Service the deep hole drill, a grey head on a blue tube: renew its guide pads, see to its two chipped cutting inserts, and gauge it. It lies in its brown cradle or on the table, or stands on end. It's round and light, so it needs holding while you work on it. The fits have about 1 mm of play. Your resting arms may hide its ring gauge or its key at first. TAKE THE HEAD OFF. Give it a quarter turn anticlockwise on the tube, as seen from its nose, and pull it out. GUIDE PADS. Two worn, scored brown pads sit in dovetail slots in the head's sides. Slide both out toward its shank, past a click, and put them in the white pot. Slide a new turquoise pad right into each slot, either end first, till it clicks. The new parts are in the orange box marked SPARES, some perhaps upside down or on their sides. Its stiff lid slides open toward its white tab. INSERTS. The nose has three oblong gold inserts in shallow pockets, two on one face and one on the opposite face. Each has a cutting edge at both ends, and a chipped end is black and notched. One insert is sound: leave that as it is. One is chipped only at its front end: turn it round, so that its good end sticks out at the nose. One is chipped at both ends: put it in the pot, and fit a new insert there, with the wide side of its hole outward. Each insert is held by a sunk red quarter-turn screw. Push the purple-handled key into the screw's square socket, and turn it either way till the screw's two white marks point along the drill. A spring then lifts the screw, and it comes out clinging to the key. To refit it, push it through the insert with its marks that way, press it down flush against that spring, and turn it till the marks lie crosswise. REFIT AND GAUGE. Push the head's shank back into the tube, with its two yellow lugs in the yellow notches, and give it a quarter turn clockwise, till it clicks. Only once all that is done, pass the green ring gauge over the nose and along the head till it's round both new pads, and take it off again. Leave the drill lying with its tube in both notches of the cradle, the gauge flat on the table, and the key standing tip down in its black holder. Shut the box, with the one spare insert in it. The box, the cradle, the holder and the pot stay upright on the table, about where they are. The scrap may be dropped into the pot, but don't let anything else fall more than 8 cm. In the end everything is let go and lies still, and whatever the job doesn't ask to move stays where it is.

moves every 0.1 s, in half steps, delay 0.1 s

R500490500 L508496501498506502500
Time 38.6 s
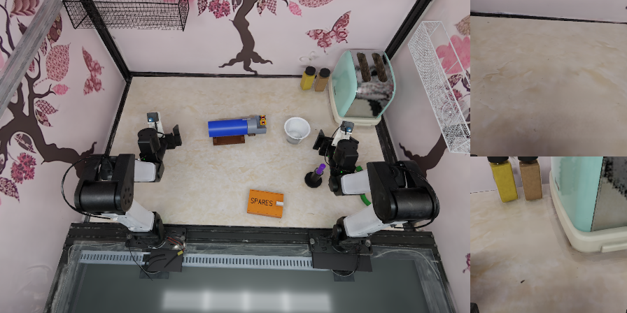C562 R591699379518532593598507479094 L430699390497537593600498505095

R500478500 L516490501496510504500
R500460500 L534478502491522507500
R500440504 L552460507491534513500
R500444506 L567448512489546517500
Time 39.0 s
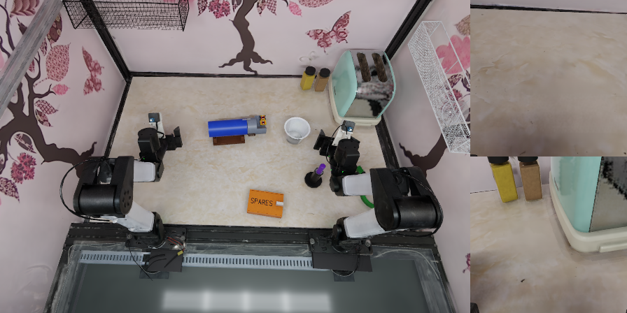C562 R591697378518532593598507479094 L432700389500541591600499500095

R500454506 L576454507485552519500
R500482502 L578470499479554521500
R500496502 L581482493477554521500
R500496502 L581484491475556520500
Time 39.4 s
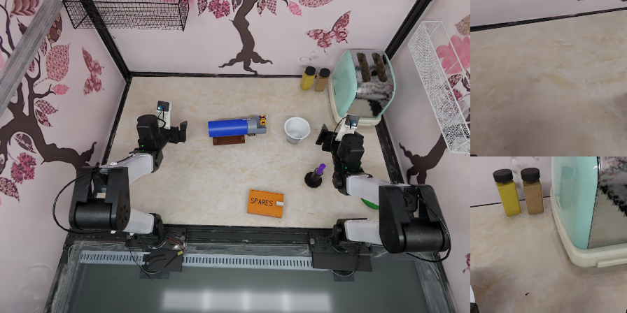C562 R591691378518531593598507479094 L442691392517546587597506478095

R500490506 L579482489477556521500
R499484508 L579480489479556521500
R499482508 L579488487477556521500
R499482508 L579500485475556520500
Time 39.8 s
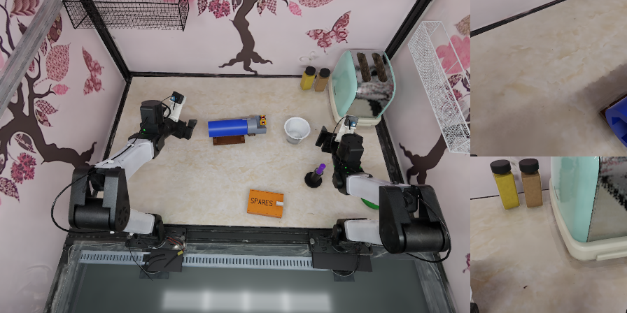C562 R591692378518534592598506479094 L453686393533555577588512454095

R500486504 L575504485473556520500
R500492502 L573504483473556520500
R500496500 L573502481475556520500
L574502479475556520500
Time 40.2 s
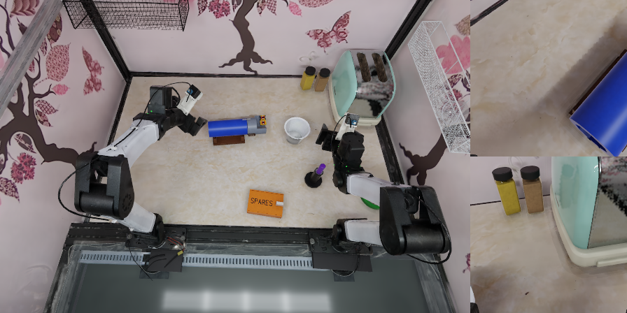C562 R591690379518532593598507479094 L465684394544566560572514432095

L574506475475556520500
L572508475473556518500
L568510472473556518500
L566512472473556518500
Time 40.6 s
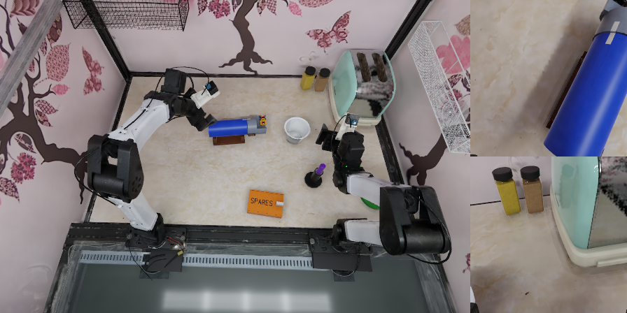C562 R591690379518532593598507479094 L476683395550576541551513415095

L560512470473552516500
L544512467477542513500
L536514464477536511500
L530512466479532509500
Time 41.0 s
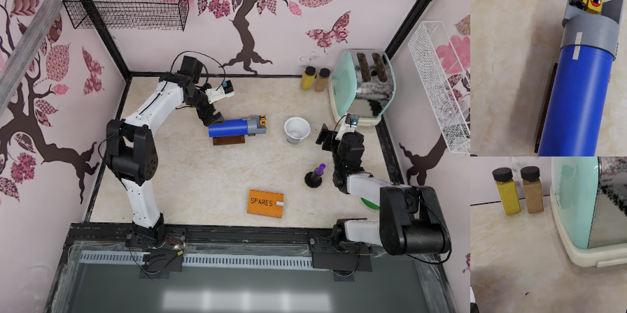C562 R591690379518532593598507479094 L485684395551583523530509405095

L532508474482528507500
L528508474484526505500
L522508473486520503500
L520504475486518503500
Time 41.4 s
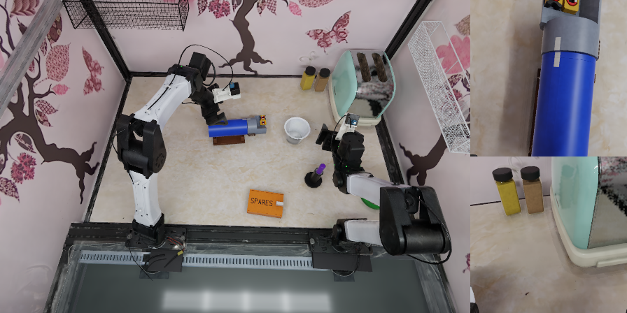C562 R591690379518532593598507479094 L489685395549586514518505402095

L522500477486518503500
L521498481488518503500
L515502479488514501500
L508506476488510501500
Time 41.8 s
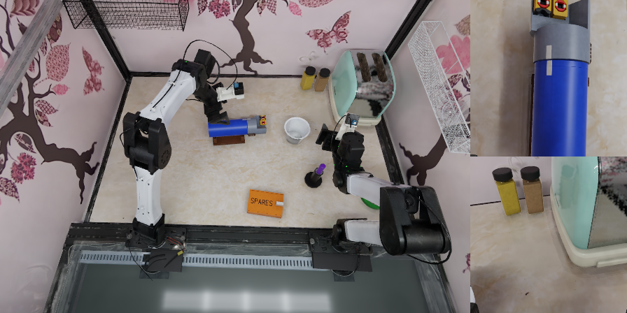C562 R591690379518532593598507479094 L492684394548587509512504401095

L505510480490506499500
L505510484492506497500
L507510486492506497500
L507510486492506497500
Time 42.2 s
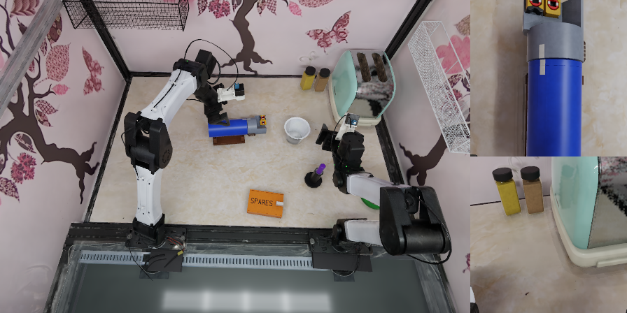C562 R591690379518532593598507479094 L492684393547588507510502401095

L507510486492504497500
L507510486492504497500
L507510486492504497500
L507510486492504497500
L505510488492504499500
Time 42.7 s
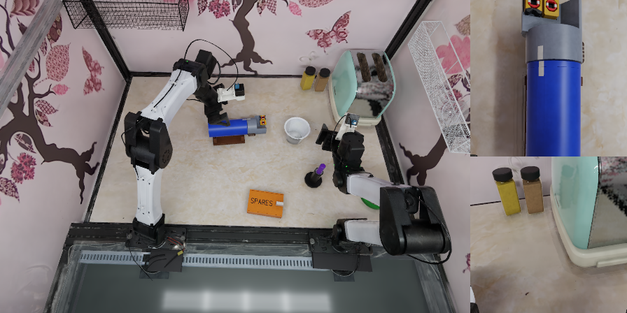C562 R591690379518532593598507479094 L492685393548588506510502400095

L503506490494502500500
L502502494
L500494498
L500494500
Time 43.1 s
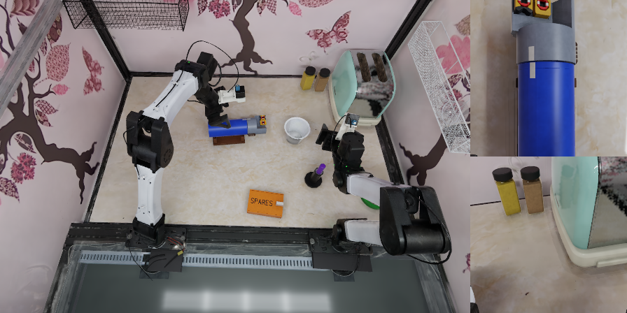C562 R591690379518532593598507479094 L493686392548588503508499400095

L500494502
L500494502
L500494502
L500494502
L500494502
L500494502
L500494502
L500494502
L500494502
L500494502
L500494502
L500496502
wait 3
L500506498
L502514498500500502500
L510528499
L516542501498498502500
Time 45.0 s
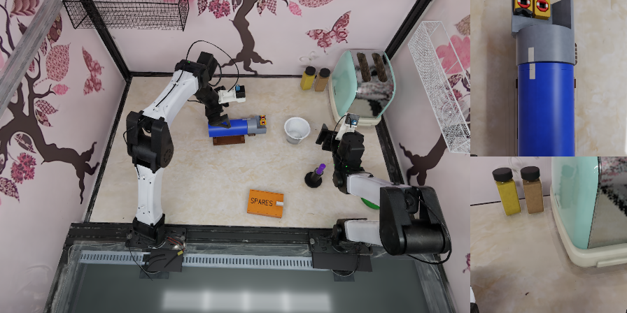C562 R591690379518532593598507479094 L493686392548588503508499400095

L522556505
L521566509500494502500
L517572511500494502500
L511578513498494502500
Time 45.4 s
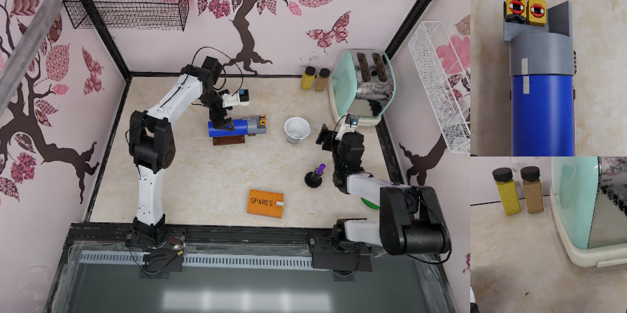C562 R591690379518532593598507479094 L496691391549587502507499400095

L505576514500494502500
L501578514500494504500
L499568508498496504500
L499564508
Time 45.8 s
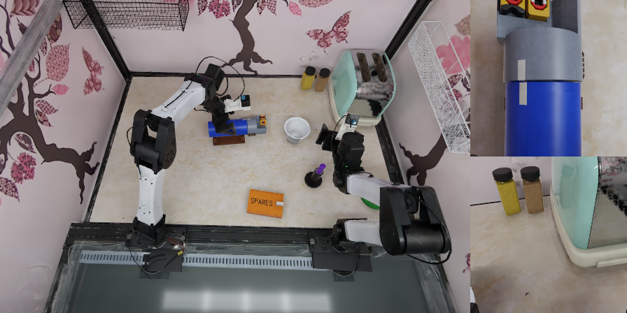C562 R591690379518532593598507479094 L498698392549587504509499400095

L500562506
L498562504496496506500
L496562502496496506500
L496560502496498506500
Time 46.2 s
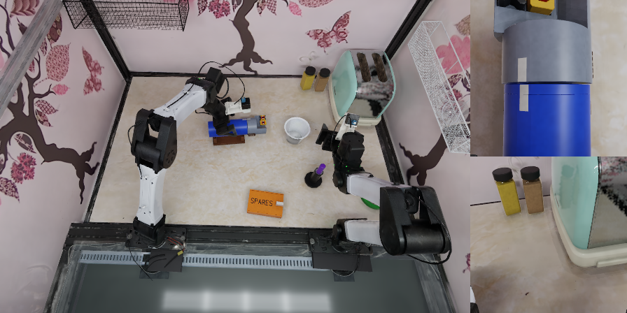C562 R591690379518532593598507479094 L498701393550587505509500400095

L494558500496498506500
L494556502496498506500
L494554500496498506500
L494546502496498506500
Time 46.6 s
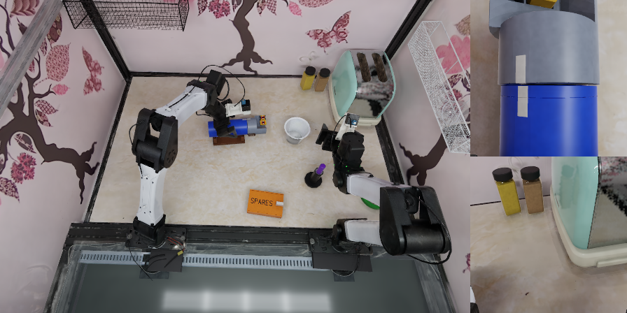C562 R591690379518532593598507479094 L498704393550587505509500400095

L496540502498498504500
L496536502498498504500
L494536502496498504500
L494536500496498506500
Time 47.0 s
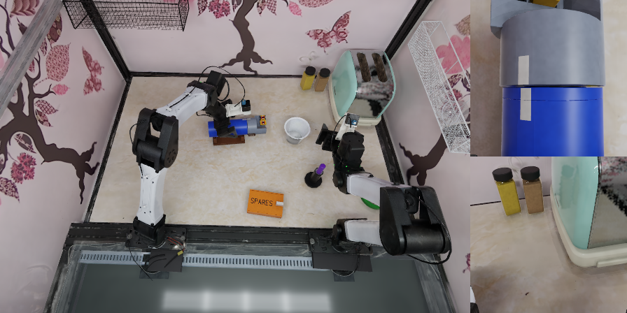C562 R591690379518532593598507479094 L498705393550586505509501400095

L494536498496498506500
L494536498496498506500
L494536498496498506500
L494534498496498506500
L494526498496498504500
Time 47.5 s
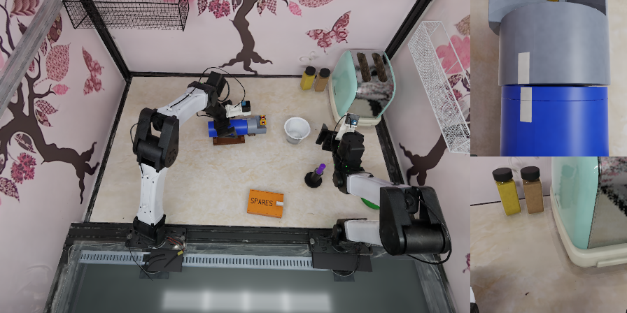C562 R591690379518532593598507479094 L498707393549587505509501400095

L498512498
hold
L500496502
L500496500
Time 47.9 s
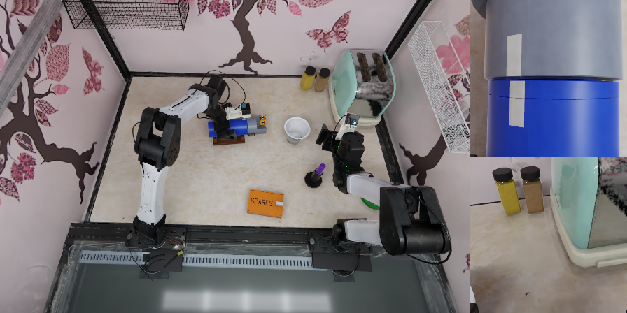C562 R591690379518532593598507479094 L498710393548588504510499401095

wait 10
L500496500
hold
L500496500
L500496500500500500460
L500496500500500500460
L502496500500500500460
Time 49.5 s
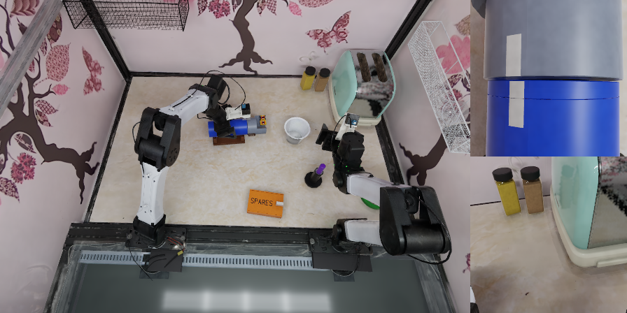C562 R591690379518532593598507479094 L498710393548588504510499401069

L502496500500500500460
L500496500500500500460
L500496500500500500460
R503492492500494500500 L500490500
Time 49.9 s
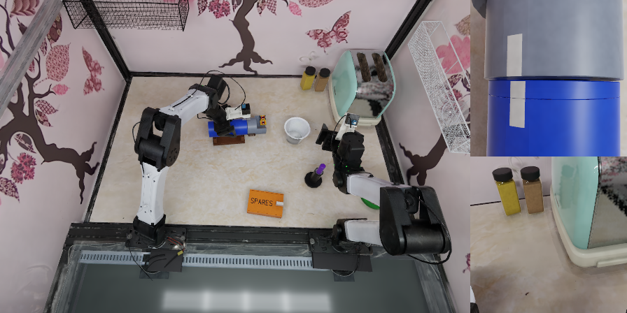C562 R591690379518532593598507479094 L497710393548588504510499401064

R505486482500490498500 L502484500
R505474460500478498500 L502470502
R498474440498466496500 L502456502
R481484425492454493500 L504434502
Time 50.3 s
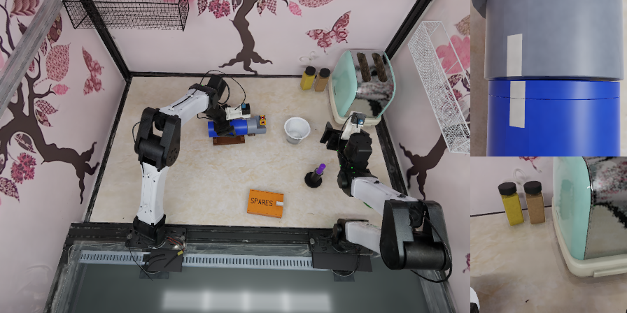C562 R593683376514527595598508483094 L497710393546588504511498401064

R461496419489444491500 L508414505502502494490
R456522441482452495500 L514418507505502490490
R442536440480452495500 L522414501509510487490
R434538436478450497500 L527416492509516483490
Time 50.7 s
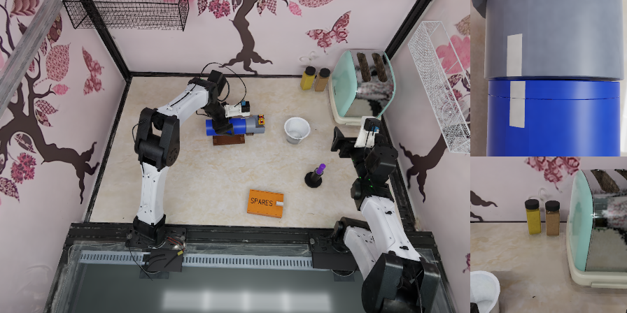C562 R592673366498520598600504501094 L495705391543590500511494401064

R444536442480458499500 L525418492509518483490
R440524440486458497500 L533418480510526477490
R428524439486456497500 L540420471510532473490
R432522441486460499500 L544424465508534470490
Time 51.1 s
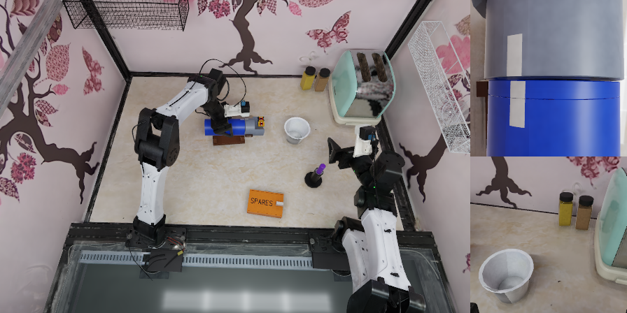C562 R585672358480523595598501521094 L495703388542591495506491401064

R428518441488462499500 L547422457508538468490
R424514443490462497500 L547422451506540466490
R420512443490462497500 L545420449506540464490
R417510444492464497500 L544420445504540464490
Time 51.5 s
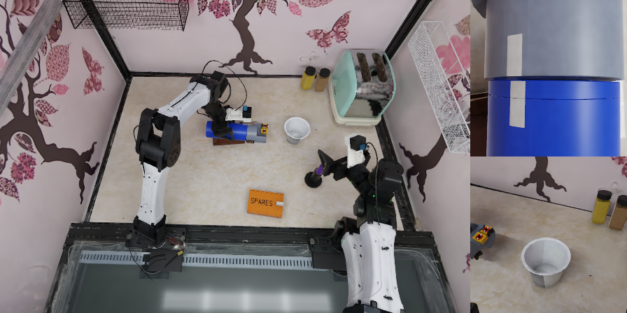C562 R574672350463524590593499538094 L497702382544589486491489401064

R417508444492466497500 L544420441502540464490
R419510447492470497500 L544420437500540464490
R425510453492476495500 L543422433498540464490
R431510459492482495500 L543424433498540464490
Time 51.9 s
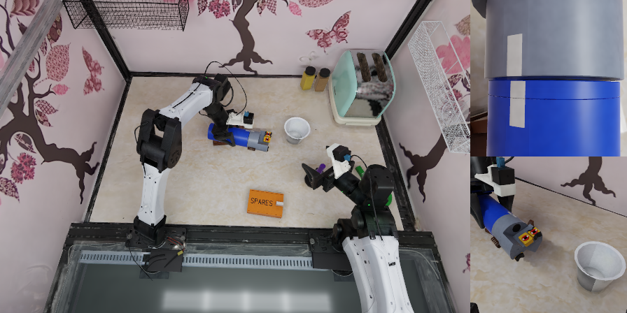C562 R559672340444524579581497558094 L500700375546586477474488404064

R436510466492486495500 L541422433498538464490
R469508484494500498500 L535426448498528468490
R472506492496504498500 L534426444496528468490
R470504494498504498500 L534426444494528468490
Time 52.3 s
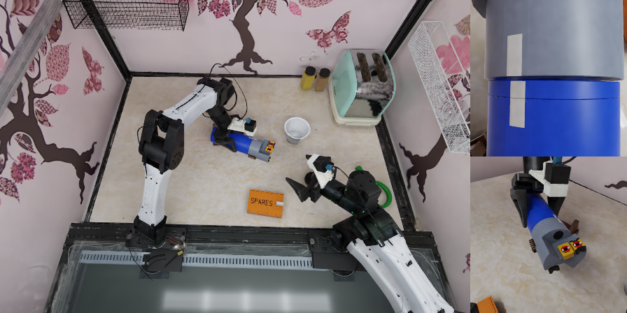C562 R546673333433527569571496570094 L502699368545583468459488410064

R457506487498498498500 L534426442494528468490
R466504496498502500500 L534426446494526468490
R480502507500508500500 L536426446492524467490
R487500511500508502500 L533428450492522469490
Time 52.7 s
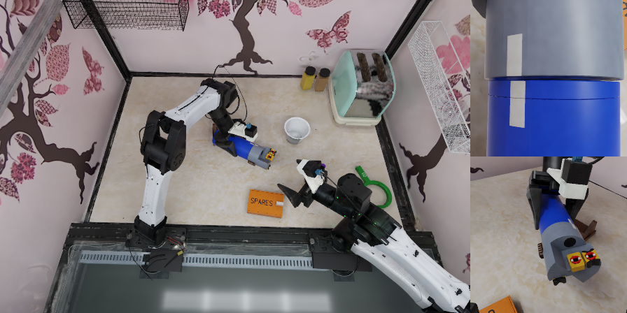C562 R539674329429529564566496575094 L504698363544581461447488416064

R489500509502506502500 L531428452492520469490
R489502507 L529432454490518471490
R488504503 L529436456490516473490
R492508503 L527436462490512475490
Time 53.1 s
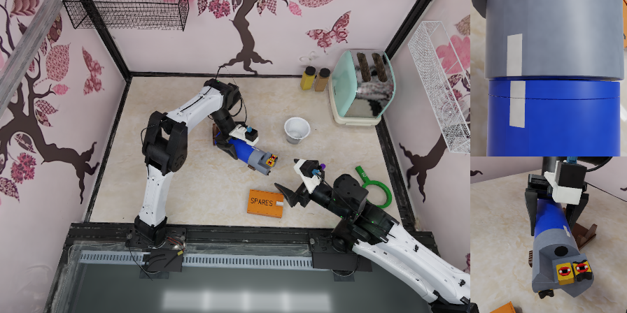C562 R537673329429528565566495575094 L505696359543579456439490422064

R497510508 L527440462488510475490
R501512510 L525442462488510475490
R499512508 L525442460485510477490
R500514506 L524444464485506477490
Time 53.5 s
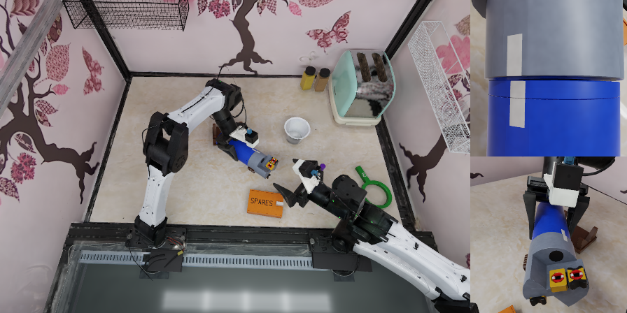C562 R536673329429527565567495574094 L506695356542578454434491425064

R500514506 L524446470485504479490
R500512504 L522448473485500479490
R500506502 L520450475487500481490
L520450475487500481490
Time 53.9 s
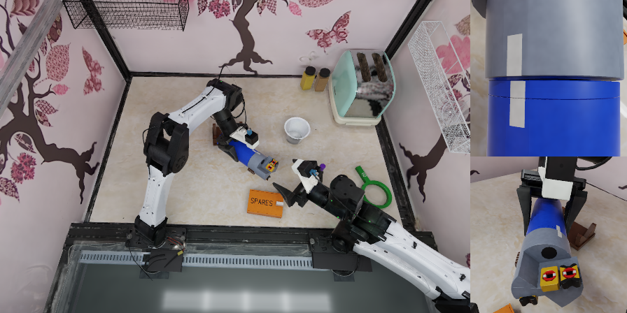C562 R536674329431528566568496573094 L506694355542577452432492427064

L520452475487498481490
L520454477487498483490
L517460481489498485490
L515466485493498488490
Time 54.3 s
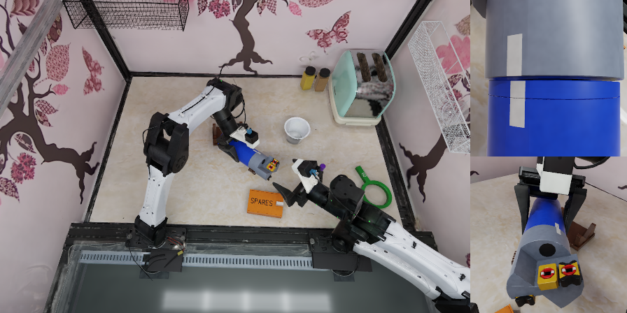C562 R536674330431528566568496573094 L507692354544575450431492428064

L511474491495498490490
L506484494496498494490
L502490498
L500496502
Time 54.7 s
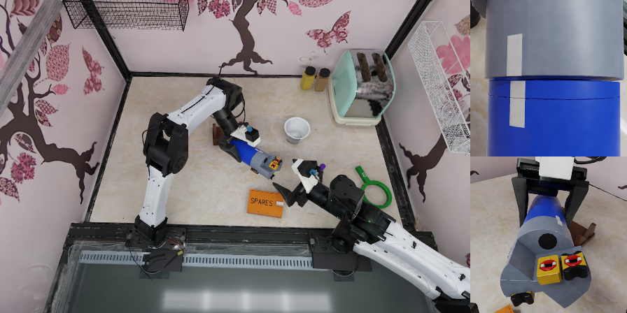C562 R536674330431528566568496573094 L509688352547571448432492428064

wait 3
R498502502
R496502504
R489504507498502502500
R483506511
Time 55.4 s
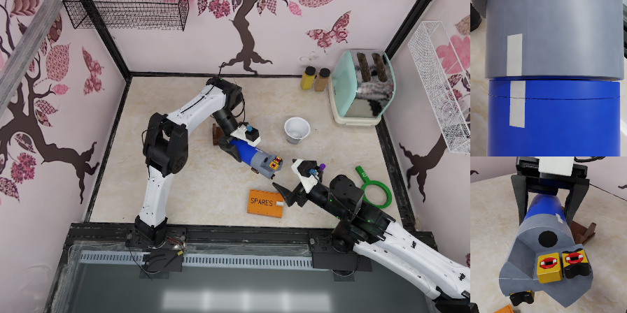C562 R536675330431528566568496573094 L509688352548570447432492427064

R477508519498504504500
R474504524500504504500
R470500532502504506500
R468494536504504506500
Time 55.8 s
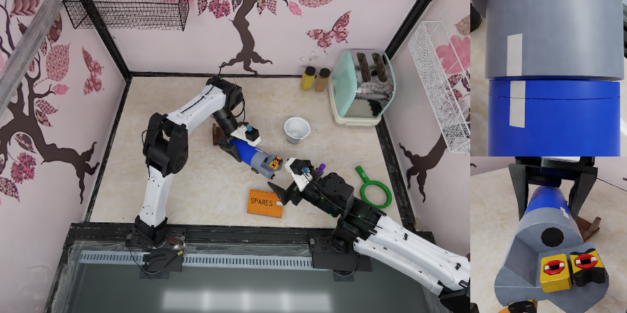C562 R532679332432532566568497573094 L509688352548570448432493427064

R468490536505502508500
R470486534507502511500
R474480528507502511500
R478478525507502511500
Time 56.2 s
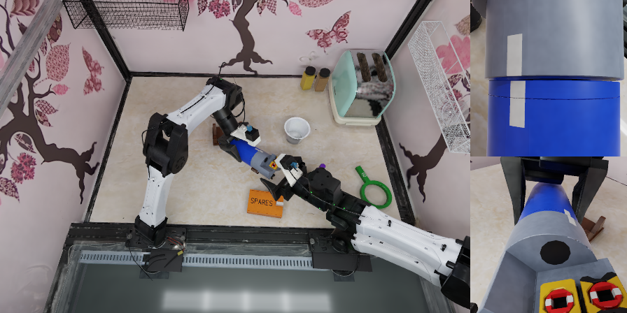C562 R527682336432534565569497573094 L509688352548570448432493427064

R483470521507502511500
R485458519509500513500
R489464513507500511500
R493472510505500508500
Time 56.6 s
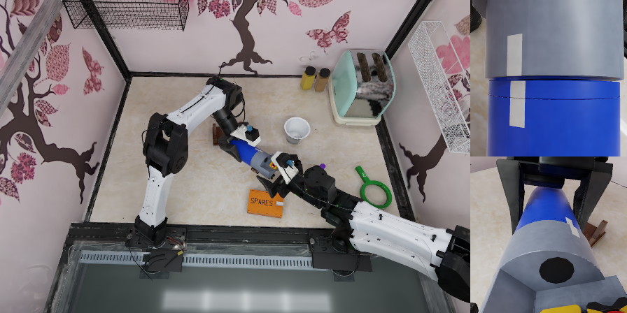C562 R525682339432532566569497572094 L509688352548570448432493427064

R496482504504500506500
R496484504
R496486504
R498488504
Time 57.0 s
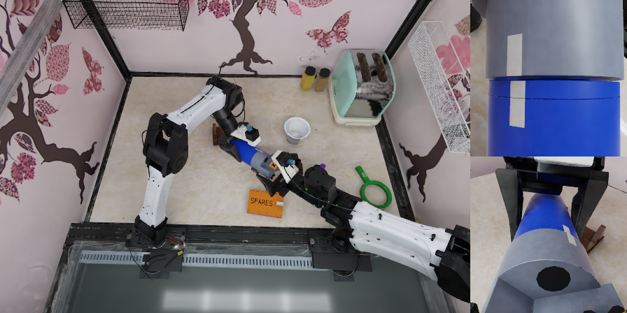C562 R525681339432530567569497572094 L509688352548570448432493427064

R498488504
R498490504
R498490504
R498490504
R498490502
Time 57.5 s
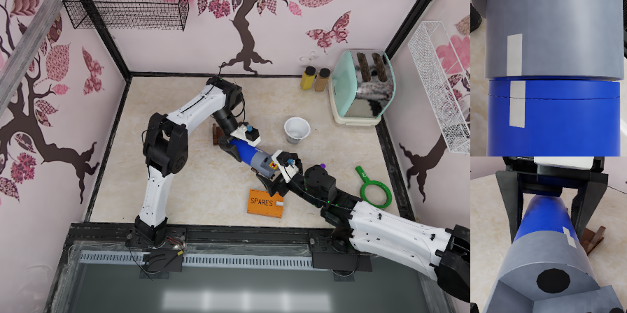C562 R525681339432530567569498572094 L509688352548570448432493427064

R498492502
R498492502
R498492502
R498492502
R500494502
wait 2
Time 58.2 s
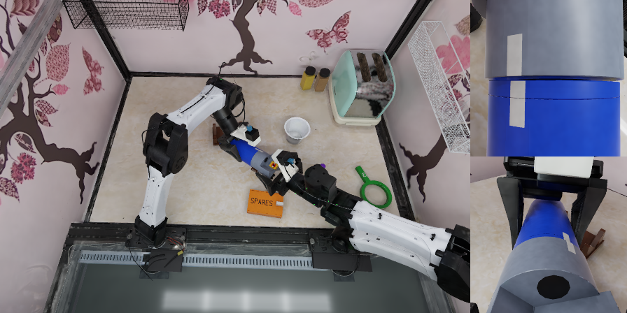C562 R525680339431529567569498572094 L509688352548570448432493427064

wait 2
R500498500
hold
R500496500502498500500
R500496500
R502494498506498500500
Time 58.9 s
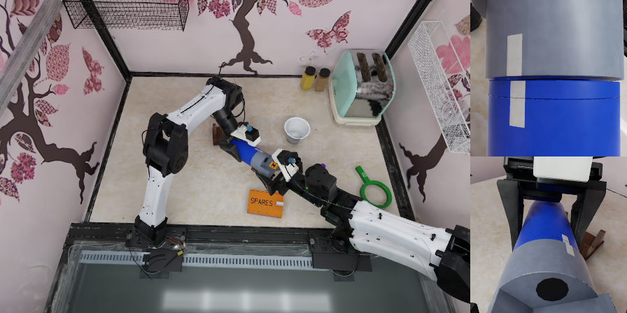C562 R525679340431529567569498572094 L509688352548571448432493427064

R504490496508498503500
R504492496506498502500
R504498496
R502510498502500496500
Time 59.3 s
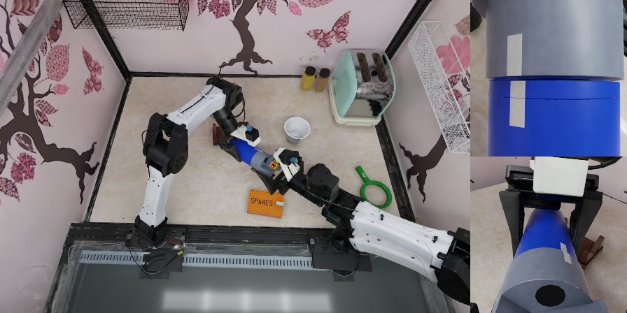C562 R525677340430526567569499572094 L509688352548571448432493427064

R498516500498500494500
R498516500500500494500
R500514500500500494500
R502506500
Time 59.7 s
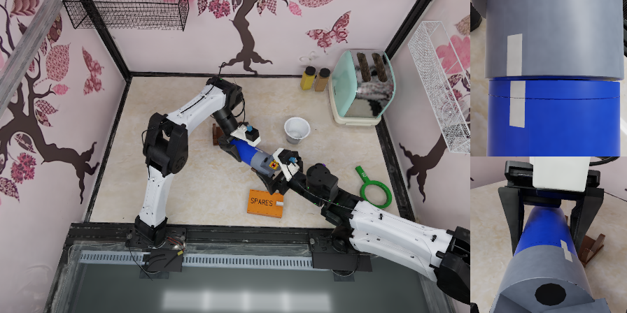C562 R525678340430527567569499572094 L509688352548571448432493427064

R502504500
R500504500
R500504498
R502504500
R502504500
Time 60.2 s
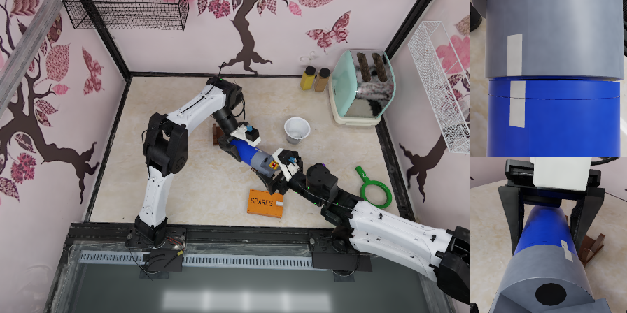C562 R525678340431527567569498573094 L509688352548571448432493427064

R502504500
R500504500
R502504500
R502506500
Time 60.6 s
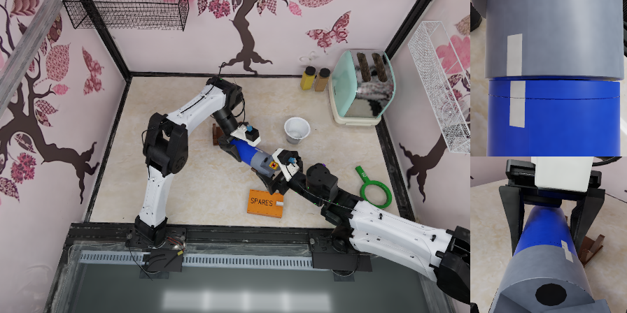C562 R525678340431527567569497573094 L509688352548571448432493427064

R502506500
R502506500
R502506500
R502506498
R502506498
R500506498
R500504500
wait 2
